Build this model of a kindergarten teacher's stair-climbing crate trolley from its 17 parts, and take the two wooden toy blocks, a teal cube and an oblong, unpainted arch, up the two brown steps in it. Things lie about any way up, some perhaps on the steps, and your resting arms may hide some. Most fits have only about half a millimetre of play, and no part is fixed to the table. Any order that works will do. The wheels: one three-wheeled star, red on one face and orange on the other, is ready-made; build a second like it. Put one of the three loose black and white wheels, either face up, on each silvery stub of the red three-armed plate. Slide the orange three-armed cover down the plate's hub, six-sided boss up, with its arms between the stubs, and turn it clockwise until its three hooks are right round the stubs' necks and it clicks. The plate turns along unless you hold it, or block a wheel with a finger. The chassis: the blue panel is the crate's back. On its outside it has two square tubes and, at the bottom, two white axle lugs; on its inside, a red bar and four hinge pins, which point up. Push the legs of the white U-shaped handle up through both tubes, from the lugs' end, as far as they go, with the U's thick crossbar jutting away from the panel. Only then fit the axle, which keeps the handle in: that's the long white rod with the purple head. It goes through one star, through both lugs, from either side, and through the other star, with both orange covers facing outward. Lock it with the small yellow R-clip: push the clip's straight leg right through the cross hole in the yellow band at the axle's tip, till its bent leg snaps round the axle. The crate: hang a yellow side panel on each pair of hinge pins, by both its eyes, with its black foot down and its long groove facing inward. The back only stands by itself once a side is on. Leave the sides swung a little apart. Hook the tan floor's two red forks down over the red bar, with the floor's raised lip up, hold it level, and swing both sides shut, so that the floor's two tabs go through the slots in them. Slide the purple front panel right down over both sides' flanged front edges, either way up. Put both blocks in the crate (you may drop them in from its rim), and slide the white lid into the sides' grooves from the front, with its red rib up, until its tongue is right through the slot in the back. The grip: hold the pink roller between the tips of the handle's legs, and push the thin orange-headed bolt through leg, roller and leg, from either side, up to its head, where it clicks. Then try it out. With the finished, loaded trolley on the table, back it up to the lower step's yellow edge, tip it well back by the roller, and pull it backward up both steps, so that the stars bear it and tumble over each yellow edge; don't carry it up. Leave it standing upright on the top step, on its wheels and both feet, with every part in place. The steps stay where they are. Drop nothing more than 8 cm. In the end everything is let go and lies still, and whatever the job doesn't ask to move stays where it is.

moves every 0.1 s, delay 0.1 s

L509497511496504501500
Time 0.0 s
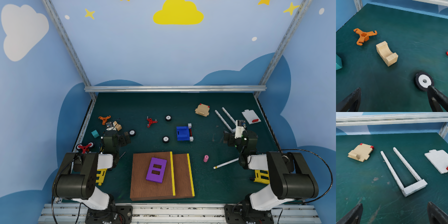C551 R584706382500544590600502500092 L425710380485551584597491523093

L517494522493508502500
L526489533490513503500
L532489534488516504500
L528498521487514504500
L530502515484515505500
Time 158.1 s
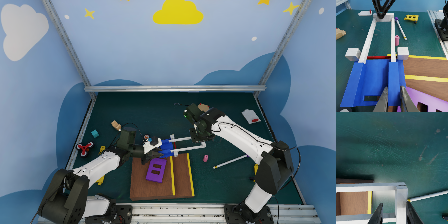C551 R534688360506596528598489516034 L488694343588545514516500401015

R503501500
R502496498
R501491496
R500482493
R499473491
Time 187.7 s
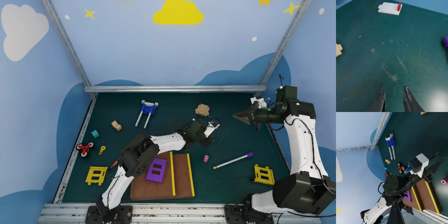C551 R564647364427553543544585470000 L555707374570559540550500414024

L524513477497503505500
L524513474497504505500
L524514474497503505500
L528515470497504506500
L522515476497503505500
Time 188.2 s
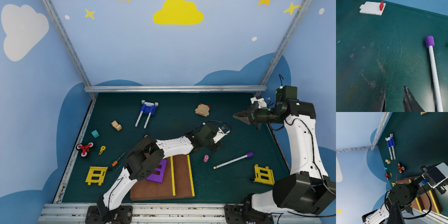C551 R564647364427553543544585470000 L566707363571562534542501409024

L523516472497503505500
L521517473497503506500
L523517474497503506500
L521517475497502505500
L518519479498501505500
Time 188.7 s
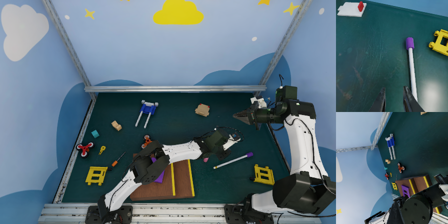C551 R564647364427553543544585470000 L574707354571564528536501407024

L514521485498500505500
L512521491498499504500
L510520493498499504500
L509519493498499503500
L510517492498499503500
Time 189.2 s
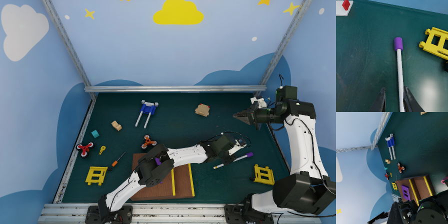C551 R564647364427553543544585470000 L579710349571566525532501405024

L510516491499499503500
L510516491499499503500
L509516492499499503500
L507515494498498503500
L504514496499498503500
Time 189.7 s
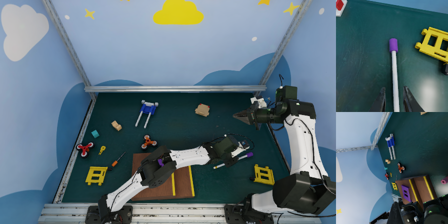C551 R564647364427553543544585470000 L582712347571567523530501405024

L502514497499498502500
L502513497499498502500
L502513497499498502500
L502513497499498502500
L502512497
L502508498
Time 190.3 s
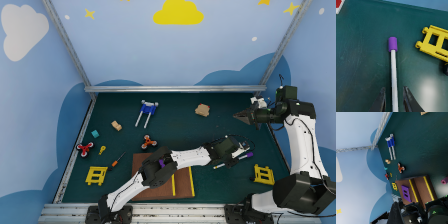C551 R564647364427553543544585471000 L582715346569568523531501405024

L502502500
L501497502
L501496502
L499498501
hold
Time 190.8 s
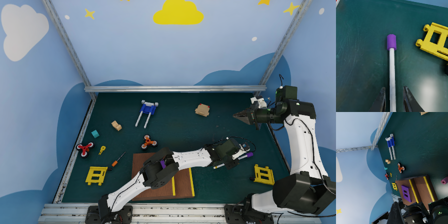C551 R564647364427553543544585471000 L583715346569569524532501405024

hold
L503504504
L507509507
L511513509500500501500
L510518507
L505518504499500503500
L503516502499500503500
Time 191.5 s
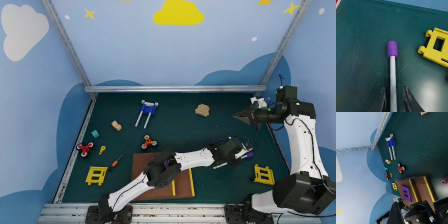C551 R564647364427553543544585471000 L588717347570568524532501405024

L503512500
L505509500
L503508501
L503509501
L503511501
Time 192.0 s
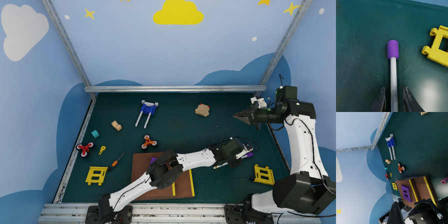C551 R564647364427553543544585471000 L589720348569568524533501405024

L503511501
L501510500
L500508499
L499506499
L500505499
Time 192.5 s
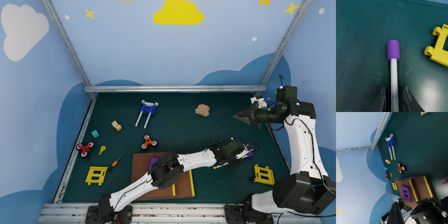C551 R564647364427553543544585471000 L590721349568569524533501405024

L500505499
L500505499
L500505499
L500503499
hold
hold
